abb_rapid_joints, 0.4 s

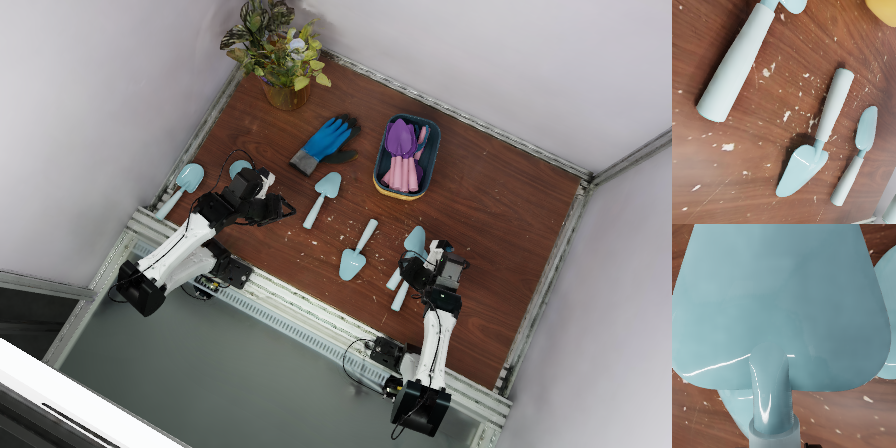R joints 9 64 41 -41 -31 28, 231 -179 122, 27 56 -78, -11 -79 -60, 20. L joints -13 49 39 -45 28 -56, 201 175 156, 37 -58 -73, 41 -60 69, 52. Camera -36 -100 1482, 20 10 -97, 46 -89 0
T_ROB_R: MoveAbsJ [8.9,64.0,40.5,-40.6,-31.2,27.6], vmax, fine, tool0;
T_ROB_R: g_MoveTo 20.3;
T_ROB_L: MoveAbsJ [-12.7,48.7,38.5,-45.2,28.0,-56.1], vmax, fine, tool0;
T_ROB_L: g_MoveTo 51.6;

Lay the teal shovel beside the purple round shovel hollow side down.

T_ROB_R: MoveAbsJ [8.8,63.8,41.6,-49.5,-10.6,21.2], vmax, fine, tool0;
T_ROB_R: g_MoveTo 14.3;
T_ROB_L: MoveAbsJ [-10.9,56.3,47.9,-62.7,10.2,-52.4], vmax, fine, tool0;
T_ROB_L: g_MoveTo 51.7;
